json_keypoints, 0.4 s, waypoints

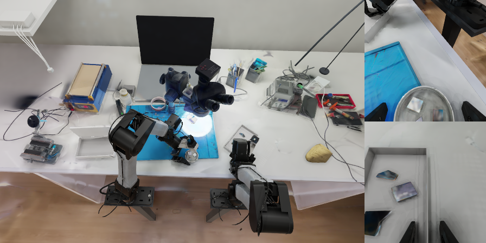R 220 -309 18, 57 -46 -68, -63 -78 0, 32. L 194 -42 22, -34 -75 -57, -91 41 0, 93. Camera -171 4 928, 52 1 -85, 3 -100 1
{"right": {"points": [151.6, -253.8, 98.7, 236.8, -289.1, 17.6, 204.0, -329.7, 17.6]}, "left": {"points": [234.5, 48.1, 90.5, 142.7, -18.4, 21.9, 245.2, -65.0, 22.2]}}

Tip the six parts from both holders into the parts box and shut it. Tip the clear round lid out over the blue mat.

{"right": {"points": [151.5, -254.3, 99.4, 226.6, -302.3, 18.4, 214.0, -317.8, 18.4]}, "left": {"points": [234.3, 48.4, 90.1, 159.4, -26.0, 21.7, 228.1, -57.2, 22.0]}}
